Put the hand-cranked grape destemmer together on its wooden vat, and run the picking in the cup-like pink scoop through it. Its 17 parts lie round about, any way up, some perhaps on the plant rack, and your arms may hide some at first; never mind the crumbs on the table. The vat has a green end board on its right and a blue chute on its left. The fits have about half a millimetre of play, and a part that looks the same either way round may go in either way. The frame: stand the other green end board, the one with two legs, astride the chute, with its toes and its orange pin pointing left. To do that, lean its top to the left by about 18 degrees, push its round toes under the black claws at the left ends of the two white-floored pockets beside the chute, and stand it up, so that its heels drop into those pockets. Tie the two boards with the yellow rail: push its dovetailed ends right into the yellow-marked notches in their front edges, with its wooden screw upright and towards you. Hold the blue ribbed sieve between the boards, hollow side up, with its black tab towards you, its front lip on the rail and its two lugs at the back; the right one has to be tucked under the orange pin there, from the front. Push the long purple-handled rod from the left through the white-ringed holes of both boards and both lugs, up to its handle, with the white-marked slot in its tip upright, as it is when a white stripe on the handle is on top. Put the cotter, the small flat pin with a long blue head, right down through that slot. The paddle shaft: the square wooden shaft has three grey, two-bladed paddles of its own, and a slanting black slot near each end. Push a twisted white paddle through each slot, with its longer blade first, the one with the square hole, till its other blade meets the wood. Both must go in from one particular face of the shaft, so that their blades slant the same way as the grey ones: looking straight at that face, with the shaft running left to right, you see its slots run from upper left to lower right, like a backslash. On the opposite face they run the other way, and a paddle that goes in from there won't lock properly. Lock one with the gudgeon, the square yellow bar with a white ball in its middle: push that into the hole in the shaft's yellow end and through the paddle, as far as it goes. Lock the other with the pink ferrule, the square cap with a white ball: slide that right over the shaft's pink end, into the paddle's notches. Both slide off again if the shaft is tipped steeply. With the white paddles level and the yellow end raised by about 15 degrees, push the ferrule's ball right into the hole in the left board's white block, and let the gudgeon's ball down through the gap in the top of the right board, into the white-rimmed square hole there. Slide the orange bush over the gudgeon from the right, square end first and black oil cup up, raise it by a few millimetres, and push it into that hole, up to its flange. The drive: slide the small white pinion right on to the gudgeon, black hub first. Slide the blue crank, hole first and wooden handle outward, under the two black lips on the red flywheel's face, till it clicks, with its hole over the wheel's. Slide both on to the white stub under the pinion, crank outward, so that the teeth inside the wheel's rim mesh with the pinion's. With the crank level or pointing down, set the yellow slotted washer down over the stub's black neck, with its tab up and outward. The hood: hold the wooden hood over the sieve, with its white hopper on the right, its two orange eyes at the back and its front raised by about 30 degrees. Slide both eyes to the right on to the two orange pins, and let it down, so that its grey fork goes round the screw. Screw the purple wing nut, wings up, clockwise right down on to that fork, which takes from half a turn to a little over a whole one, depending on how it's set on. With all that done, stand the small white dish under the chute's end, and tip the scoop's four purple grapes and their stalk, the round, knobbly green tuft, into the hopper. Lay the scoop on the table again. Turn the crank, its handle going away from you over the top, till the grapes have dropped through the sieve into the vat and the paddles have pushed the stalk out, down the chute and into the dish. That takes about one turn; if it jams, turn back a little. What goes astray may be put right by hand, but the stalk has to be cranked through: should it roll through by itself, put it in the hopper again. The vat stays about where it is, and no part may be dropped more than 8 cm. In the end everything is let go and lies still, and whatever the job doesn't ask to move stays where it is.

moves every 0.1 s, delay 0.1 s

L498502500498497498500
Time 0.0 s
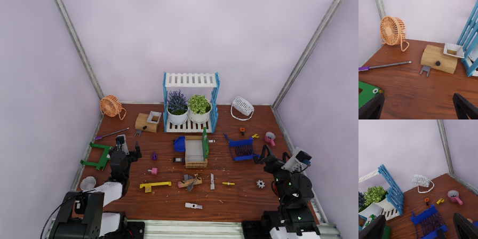C550 R597656344512504599592537487093 L434687372486527595599496516093

L496504500496494496500
L488509500490485490493
L481510501486477485493
L474510500483469481490
L468516496480464479494
